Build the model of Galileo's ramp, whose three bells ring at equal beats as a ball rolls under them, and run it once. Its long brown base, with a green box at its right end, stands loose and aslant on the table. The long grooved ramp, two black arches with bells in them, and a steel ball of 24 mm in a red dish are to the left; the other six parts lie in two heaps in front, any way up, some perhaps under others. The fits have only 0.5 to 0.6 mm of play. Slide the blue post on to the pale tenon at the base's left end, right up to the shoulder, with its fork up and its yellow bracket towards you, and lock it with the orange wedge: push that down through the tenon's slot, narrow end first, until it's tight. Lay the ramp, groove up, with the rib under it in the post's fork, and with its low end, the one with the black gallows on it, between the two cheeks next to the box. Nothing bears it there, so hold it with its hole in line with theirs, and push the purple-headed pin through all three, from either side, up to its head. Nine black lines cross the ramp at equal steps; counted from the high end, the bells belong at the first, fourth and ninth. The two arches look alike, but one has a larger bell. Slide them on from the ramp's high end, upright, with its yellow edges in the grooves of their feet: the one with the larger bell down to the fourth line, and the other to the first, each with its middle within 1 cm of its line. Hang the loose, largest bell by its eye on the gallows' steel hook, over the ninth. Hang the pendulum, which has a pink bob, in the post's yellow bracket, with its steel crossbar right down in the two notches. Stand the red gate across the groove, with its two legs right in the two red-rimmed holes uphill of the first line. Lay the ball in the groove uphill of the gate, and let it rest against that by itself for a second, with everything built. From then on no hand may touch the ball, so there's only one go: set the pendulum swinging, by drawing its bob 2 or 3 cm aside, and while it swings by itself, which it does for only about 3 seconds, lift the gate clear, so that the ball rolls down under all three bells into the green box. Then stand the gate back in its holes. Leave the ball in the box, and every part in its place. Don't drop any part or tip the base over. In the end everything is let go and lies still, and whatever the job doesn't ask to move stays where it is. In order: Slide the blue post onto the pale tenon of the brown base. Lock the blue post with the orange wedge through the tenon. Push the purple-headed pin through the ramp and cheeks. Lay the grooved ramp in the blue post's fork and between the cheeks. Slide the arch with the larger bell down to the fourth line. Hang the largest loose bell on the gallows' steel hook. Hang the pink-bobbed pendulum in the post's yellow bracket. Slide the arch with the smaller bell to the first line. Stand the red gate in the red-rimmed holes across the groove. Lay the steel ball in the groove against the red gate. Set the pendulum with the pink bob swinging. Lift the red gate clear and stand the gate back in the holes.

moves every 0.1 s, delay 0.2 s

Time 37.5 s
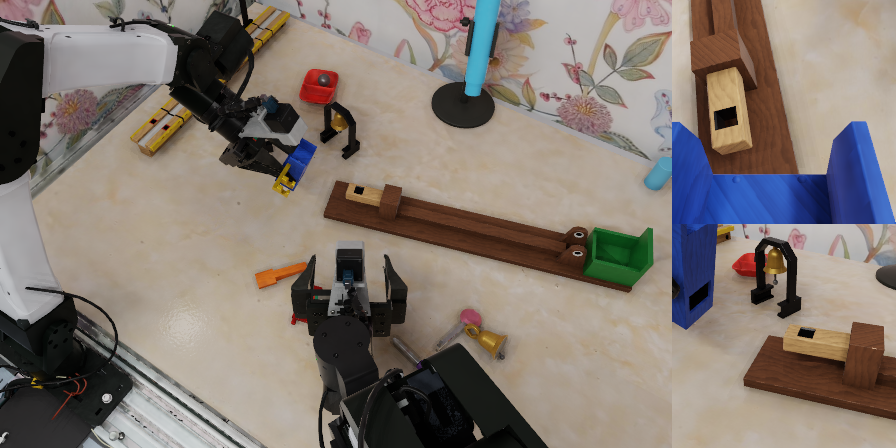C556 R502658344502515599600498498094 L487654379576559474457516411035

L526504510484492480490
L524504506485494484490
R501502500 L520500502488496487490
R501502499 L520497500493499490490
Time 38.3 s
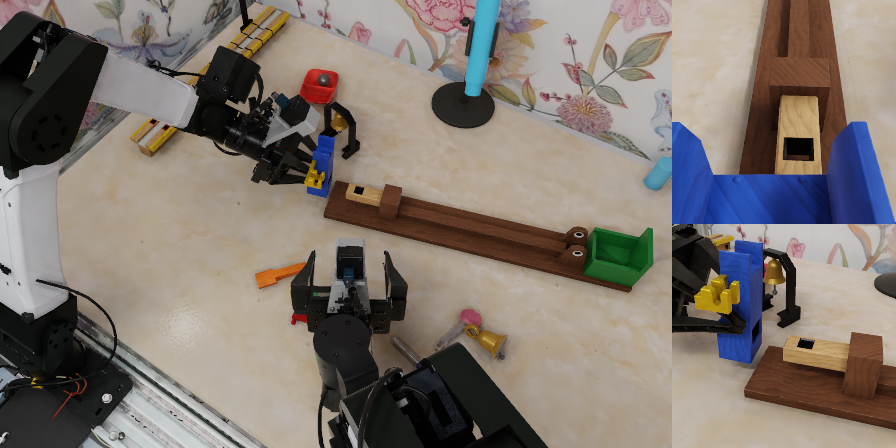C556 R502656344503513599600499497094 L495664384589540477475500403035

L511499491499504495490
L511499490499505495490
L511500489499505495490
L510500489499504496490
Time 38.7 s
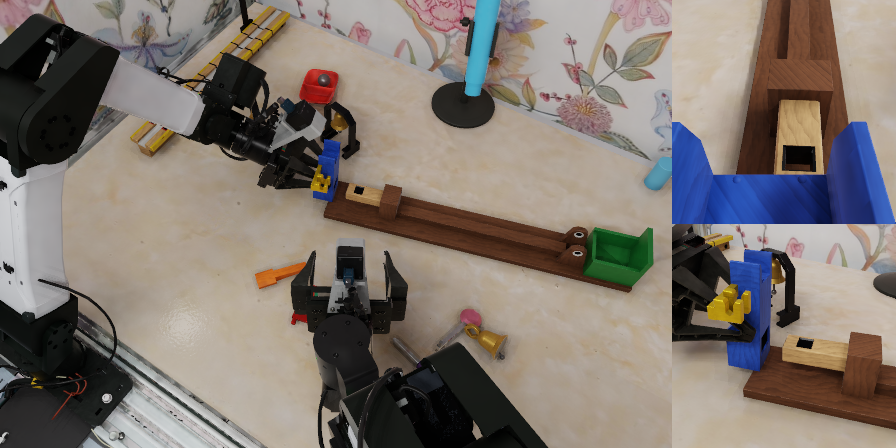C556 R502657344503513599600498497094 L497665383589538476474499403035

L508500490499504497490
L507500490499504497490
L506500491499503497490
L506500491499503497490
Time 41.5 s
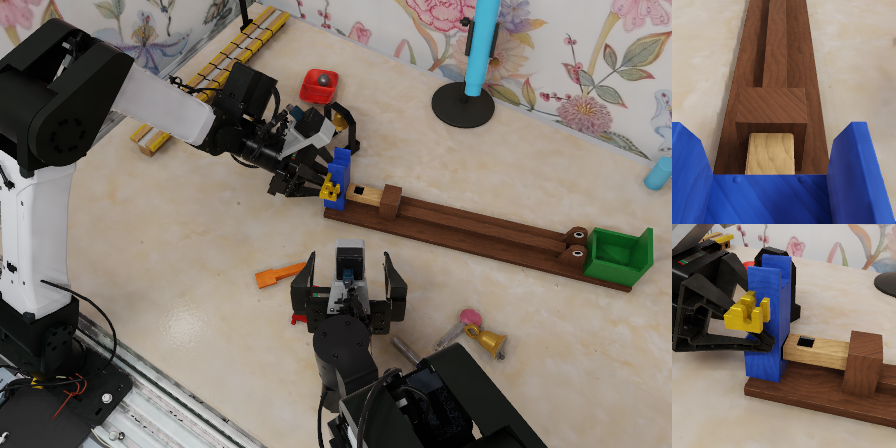C556 R502657344503513599600498497094 L501665379589534471470497405035

L506499501503500500490
L506499501503500500490
L506499501503500500490
L506499501503500500490
L506499501503500500490
L505499502503500500490
L505499502503500500490
L505499502503500500490
L505499502503500500490
L505499502503500500490
L505499502503500500490
L505499502503500500490
L502499502503500500490
L499500503503500500490
L499500503503500500490
L497499504503499500490
L495499506503499500490
L496499506503499500490
L496499505503499500490
L496499505503499500490
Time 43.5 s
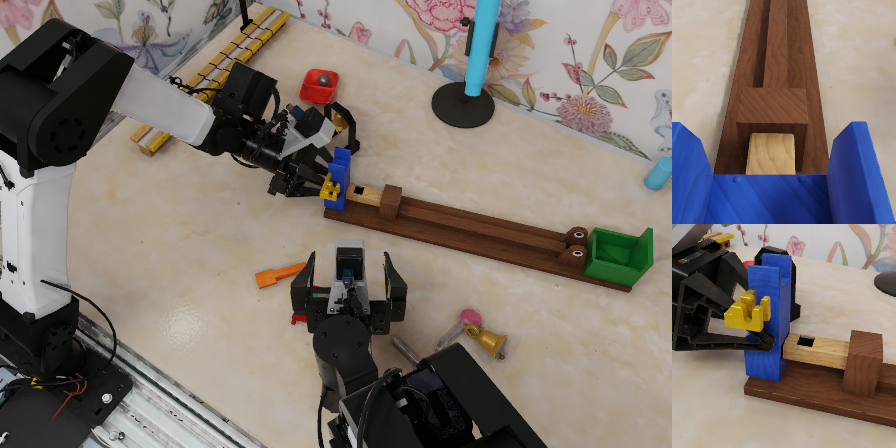C556 R502657344503513599600498497094 L501665379589534471470497405035

L496499505503499500490
L496499505503499500490
L496499505503499500490
L496499505
L496499505
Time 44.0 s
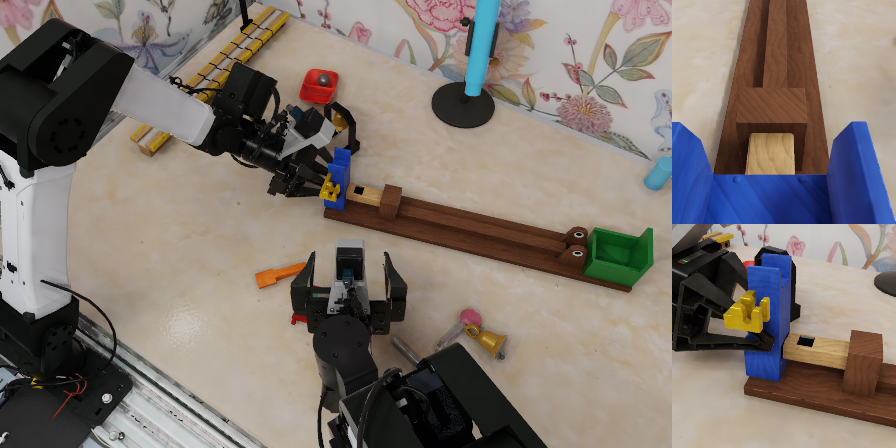C556 R502657344503513599600498497094 L501665379589534471470498405035

L497499505
L498499503
L498499503
L498499503
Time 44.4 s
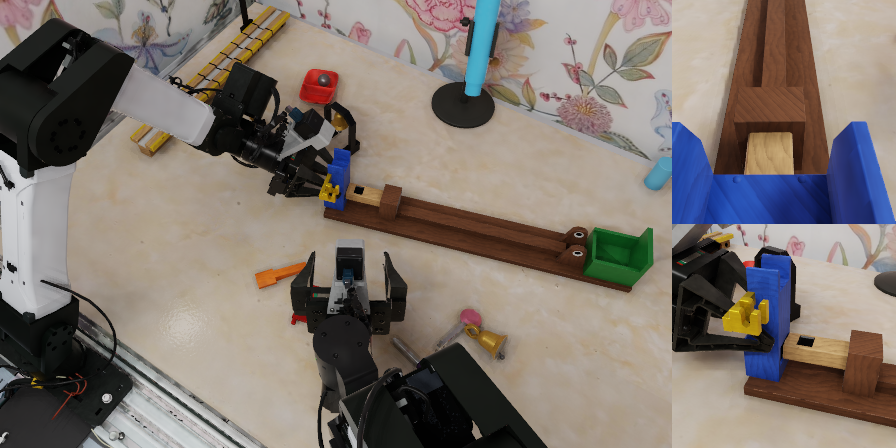C556 R502657344503513599600498497094 L501665379589535471469500405035

L498499503
L498499503
L498499503
L498499503
L499499502
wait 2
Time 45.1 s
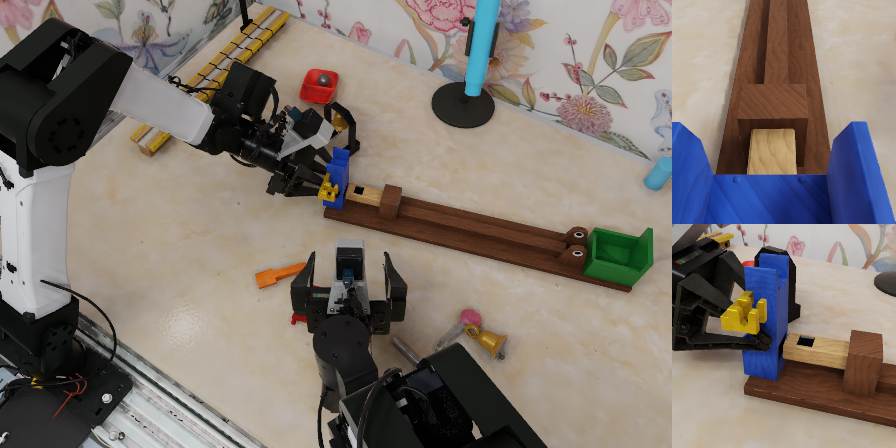C556 R502657344503513599600498497094 L500665380589535472470500405035

hold
L501499501
L502499502
L502499503
L502498503
L504498501
L506498499
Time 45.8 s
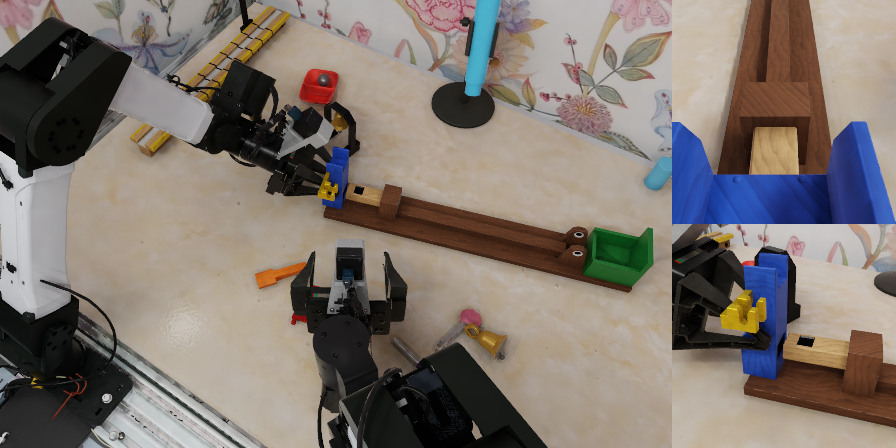C556 R502657344503513599600498497094 L500665380589536472470499404035

L506498499
L507498499
L507499499
L508498499
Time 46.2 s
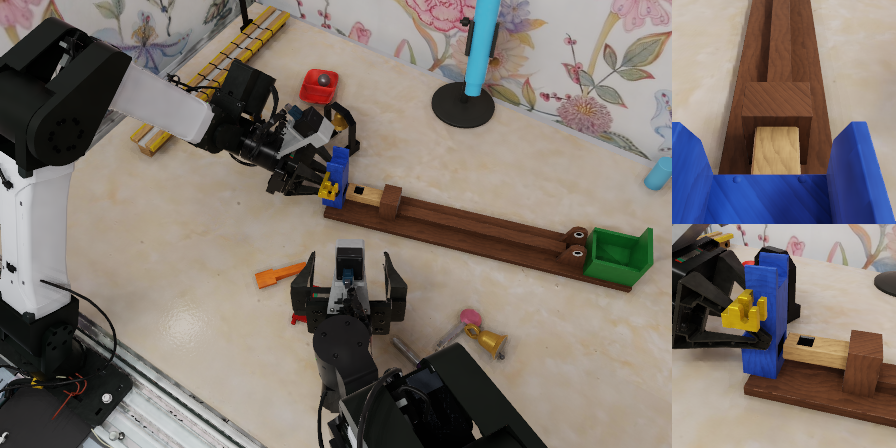C556 R502657344503513599600498497094 L500665380589536472471499404035

L508498499
L508498499
L508498498
L509499497
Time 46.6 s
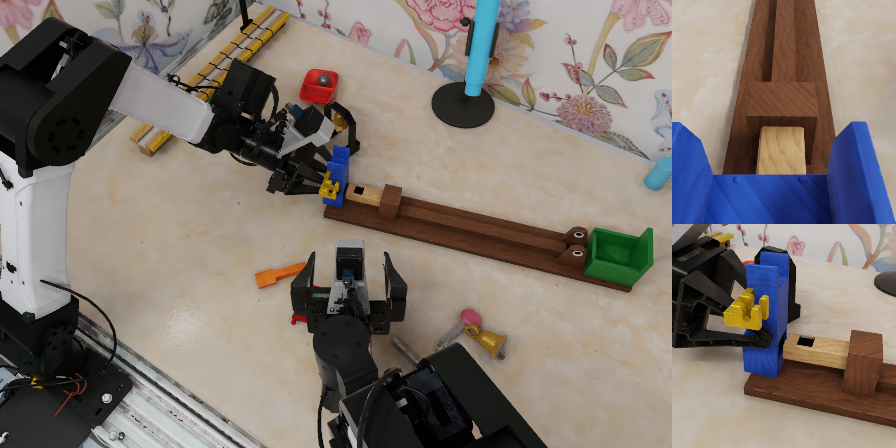C556 R502657344503513599600498497094 L500665381589536473472499404035

L508499497
L508499496
L507499496
L507499496
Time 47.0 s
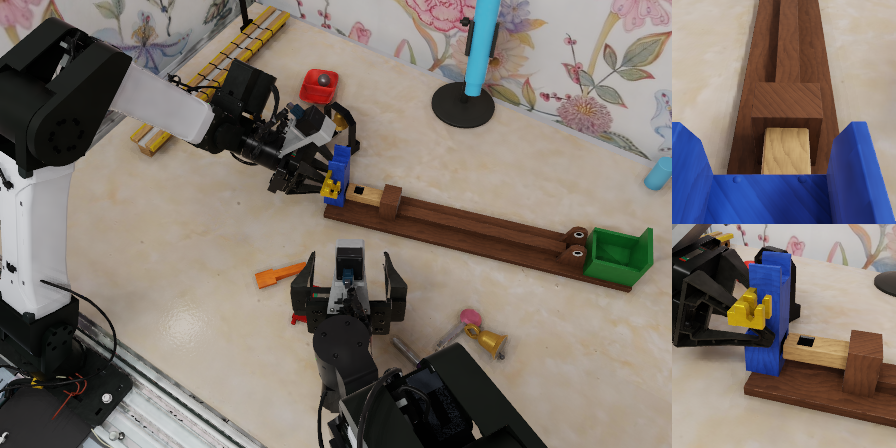C556 R502657344503513599600498497094 L501665381590536474472499404035

L507499495
L507498495
L506499495
L505499496
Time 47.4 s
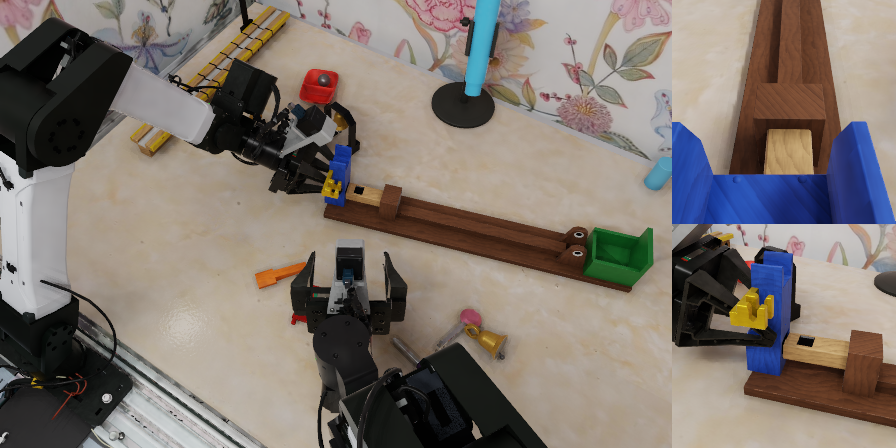C556 R502657344503513599600498497094 L501665381590536474473500404035

L504499496
L504498496
L504499496
L504499496
L504499496
L504498496
L504499496
L504499496
L504498496
L501499497
L498499497
L497499498
L495499498
L493499499
L493499499
L494499499
L494499498
L494499498
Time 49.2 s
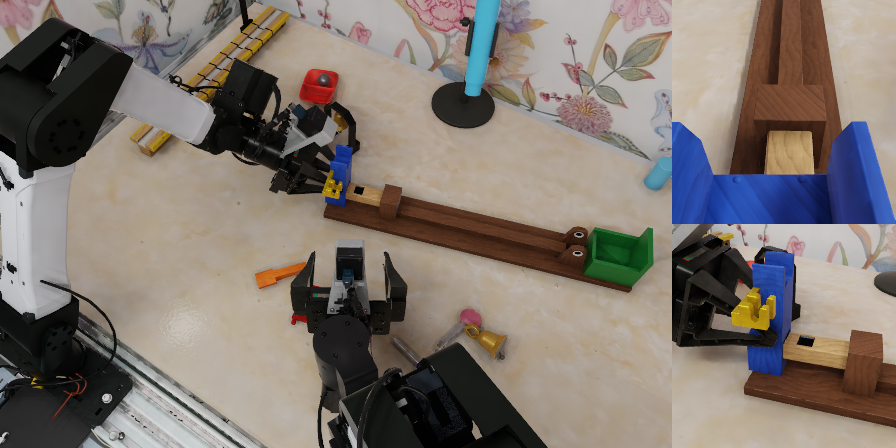C556 R502657344503513599600498497094 L501665381590537475473500404035

L494499498
L494499498
L495500498
L496499499
L497499500
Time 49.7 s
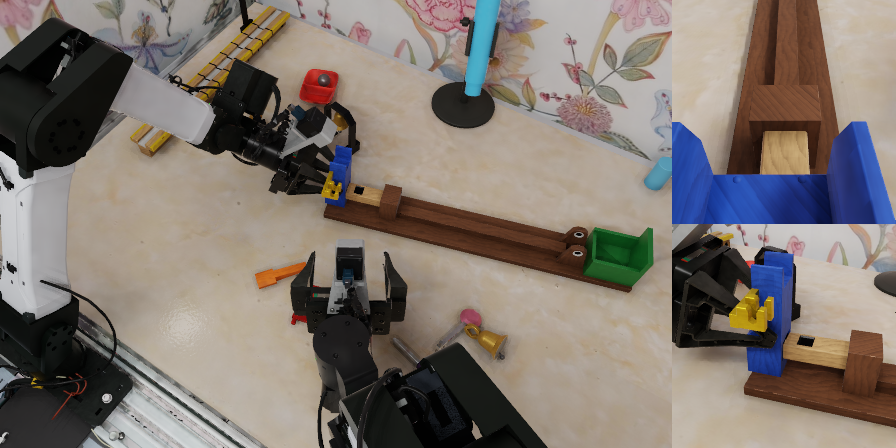C556 R502657344503513599600498497094 L501665380589536473471501404035

hold
hold
hold
hold
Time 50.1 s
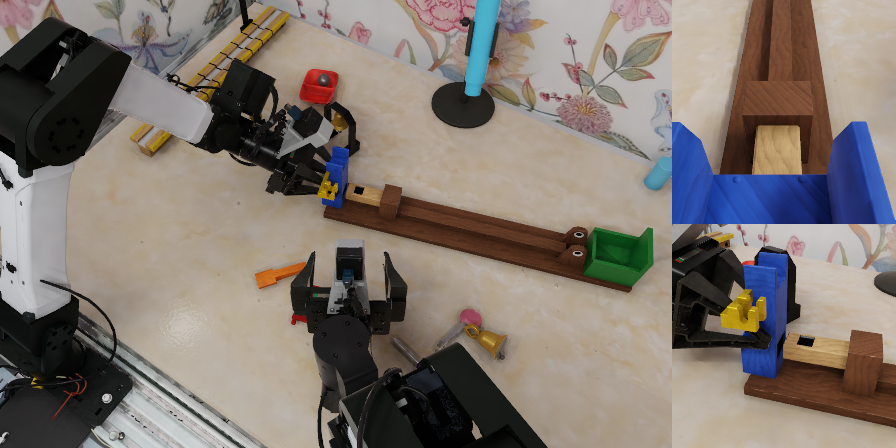C556 R502657344503513599600498497094 L500665380589536472471499404035

L502499499
L503499497
L504498497
L504499497
L504499498
L504499498
L504500497
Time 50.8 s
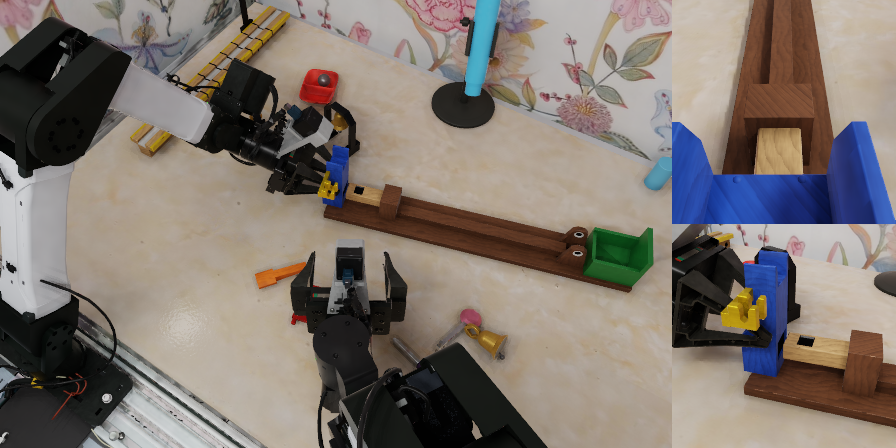C556 R502657344503513599600498497094 L500665380590535473471500404035

L505500497
L505500497
L506501496
L506501496
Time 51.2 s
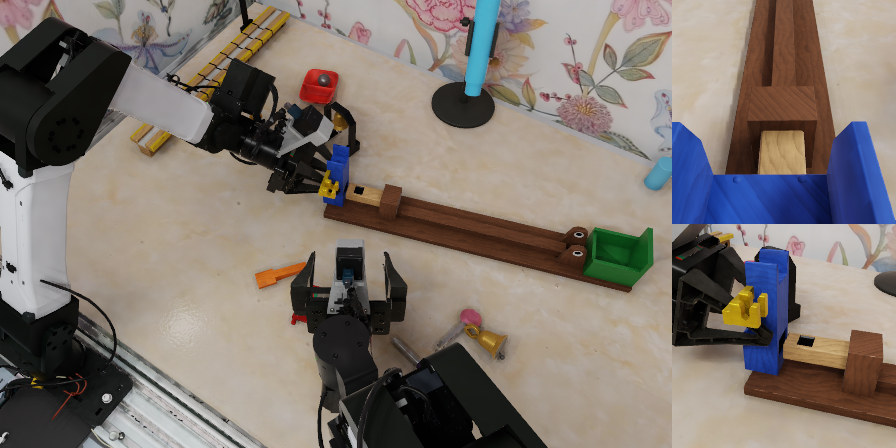C556 R502657344503513599600498497094 L500665381590535473471501404035

L506501496
L505501496
L505502497
L505502497
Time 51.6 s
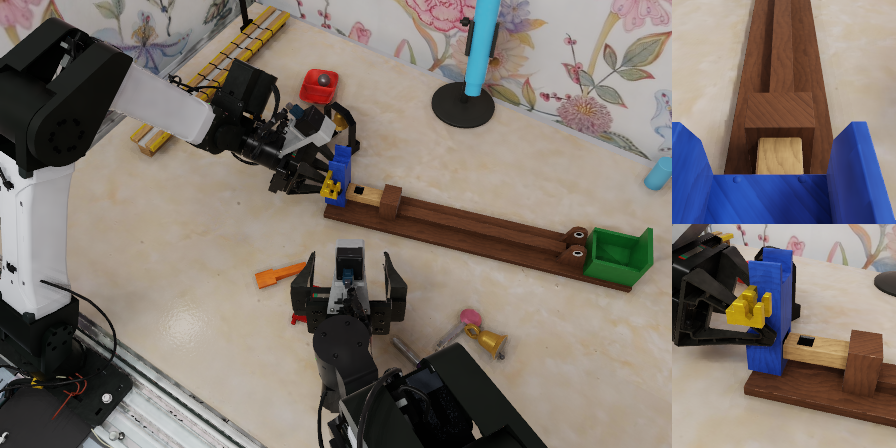C556 R502657344503513599600498497094 L501664380590534472470500404035

L505502497
L505502497
L504501497
L503500498
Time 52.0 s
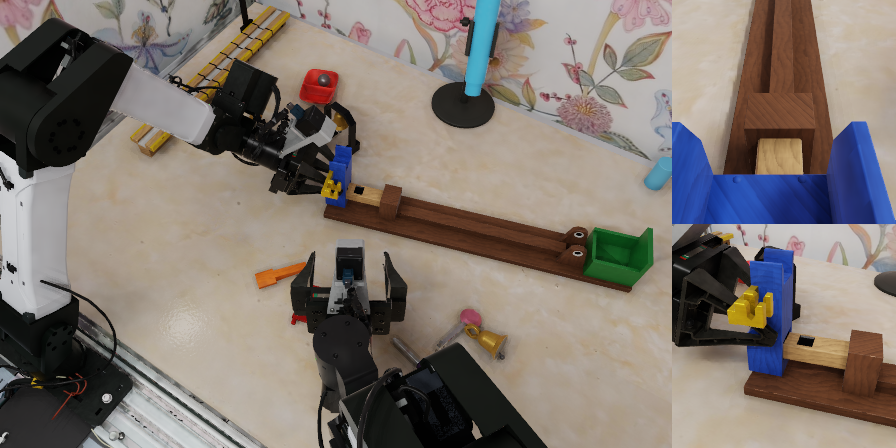C556 R502657344503513599600498497094 L501665380590535473471500404035

L502500499
hold
hold
hold
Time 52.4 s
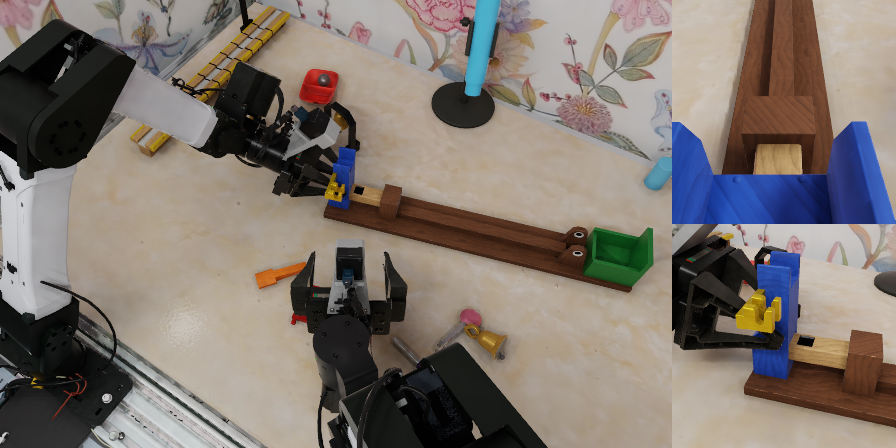C556 R502657344503513599600498497094 L503665379590535473471500404035

L506499499
L513499499501500498490
L518499497
L521499496
L521499497500501498490
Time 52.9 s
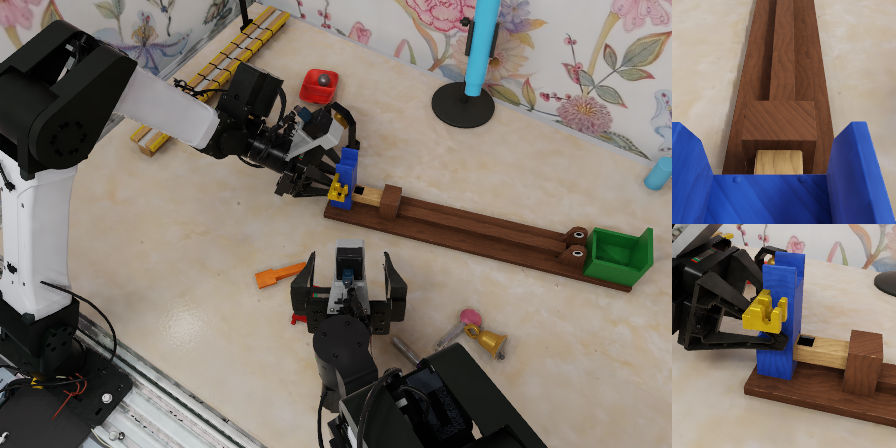C556 R502657344503513599600498497094 L505665379590536474472500404035

L519499497
L517499498
L515499499
L516499498
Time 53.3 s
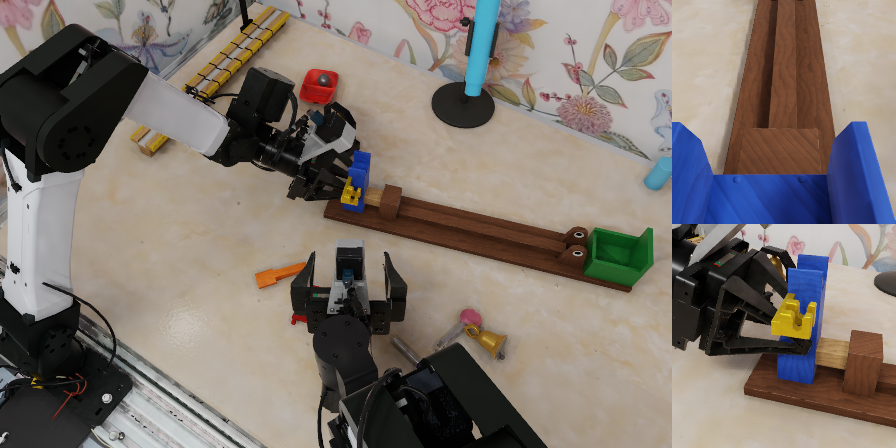C556 R502657344503513599600498497094 L508665378590535474472500404035

L518499496
L520499495
L523499494501503499490
L522499494
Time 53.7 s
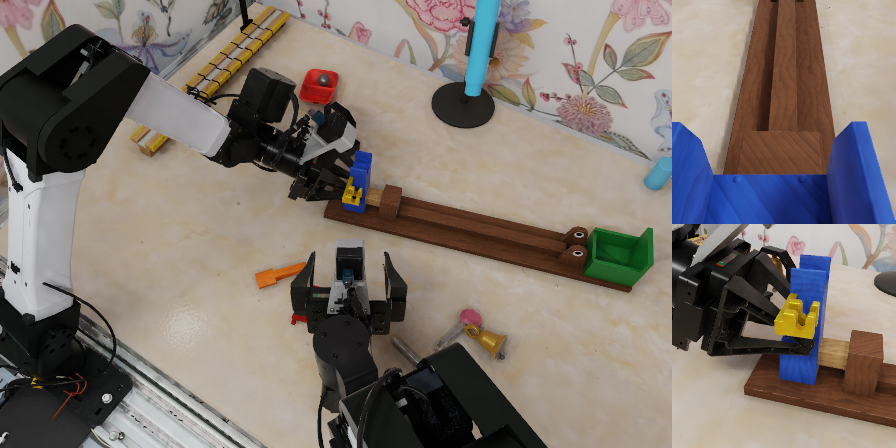C556 R502657344503513599600498497094 L509665378590535474472500404035

L521499494
L514500496
L506500499
L505500499
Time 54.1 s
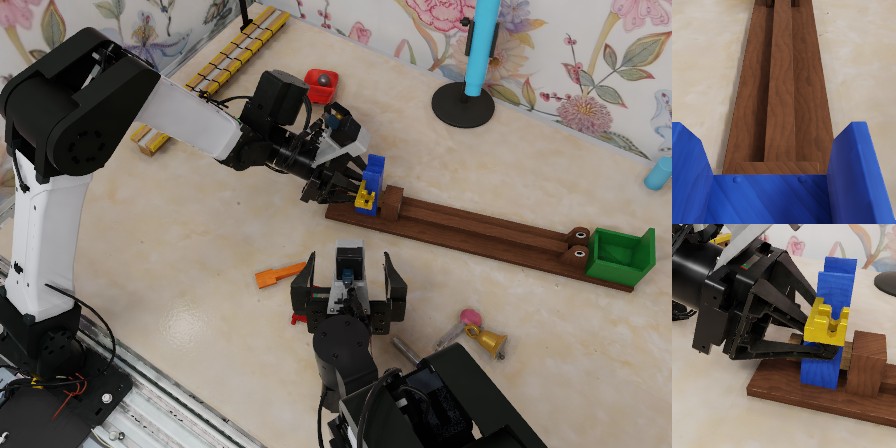C556 R502657344503513599600498497094 L513665376590535473471501404035

L505500499
L504500500
hold
hold
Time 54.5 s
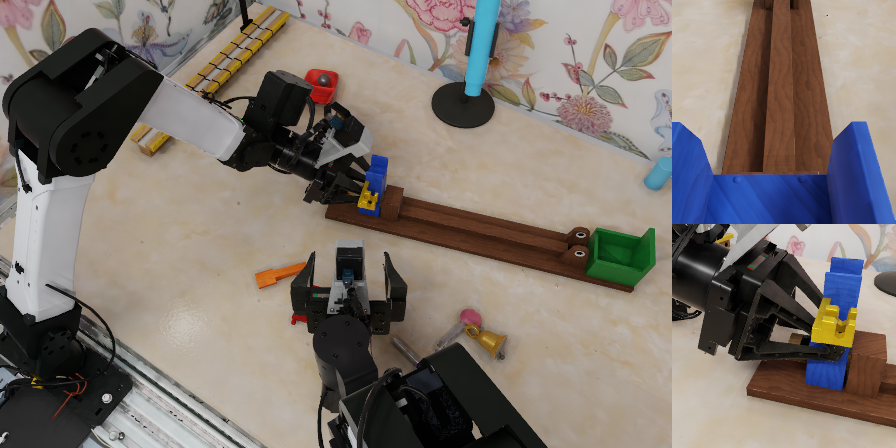C556 R502657344503513599600498497094 L515665376590535472470501405035

hold
hold
hold
hold
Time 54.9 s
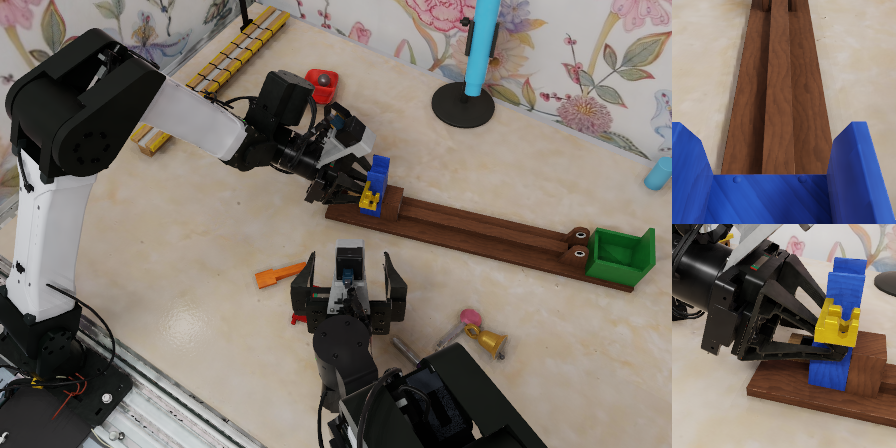C556 R502657344503513599600498497094 L515665376590534472470501405035

hold
L500500501500500500524
L500500500500500500524
L500500500500499500522
L499502501
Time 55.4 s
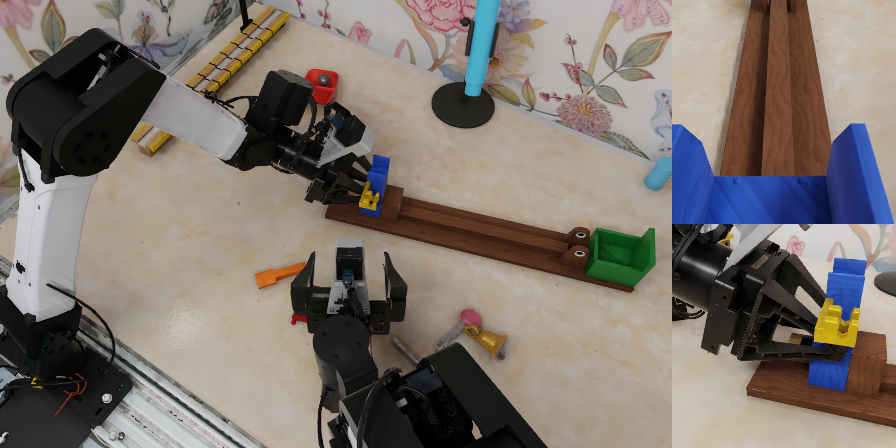C556 R502657344503513599600498497094 L515664376590533471469500405057

L499503501
L498504501
L498504500
L498504500
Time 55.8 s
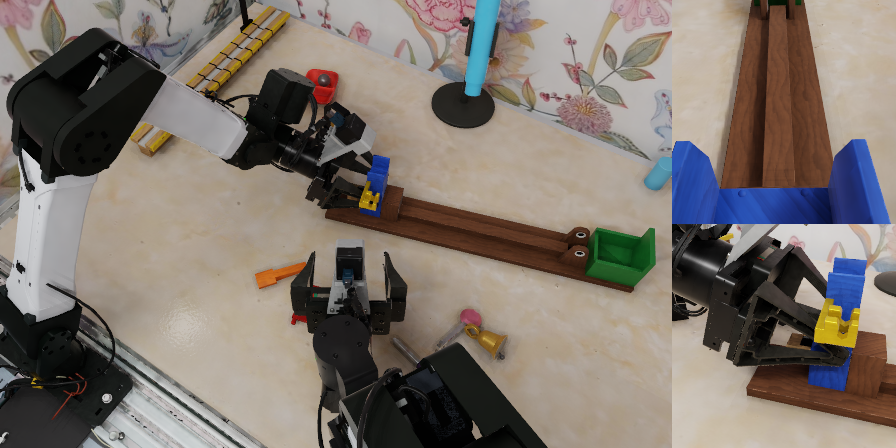C556 R502657344503513599600498497094 L515664376590533471469501405058

L498504500
L499502501
hold
hold
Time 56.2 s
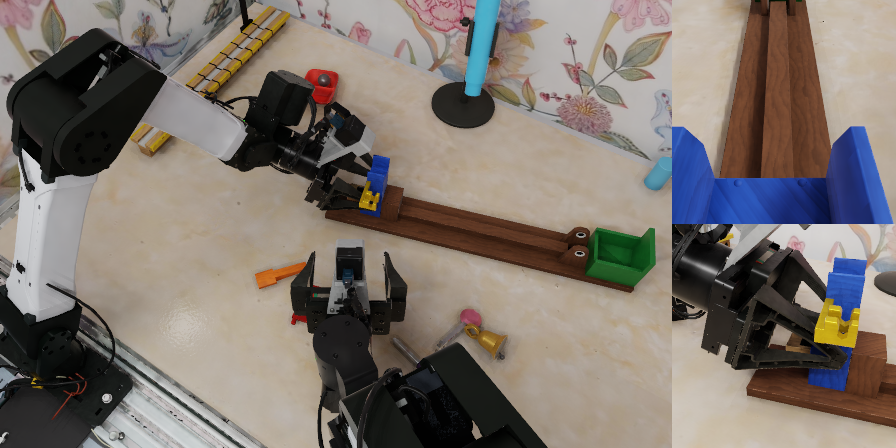C556 R502657344503513599600498497094 L515665376590534472470500405058

hold
hold
hold
L489498500499501501500
